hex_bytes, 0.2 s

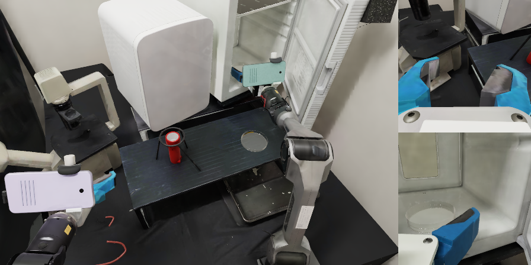R 199 567 891, -14 4 99, 99 -4 15, 115. L -280 569 384, -5 40 91, 100 0 6, 70. Camera 839, 0 73 69, 100 0 0

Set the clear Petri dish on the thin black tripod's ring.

7E47D98958008008002758008008008008008007B8
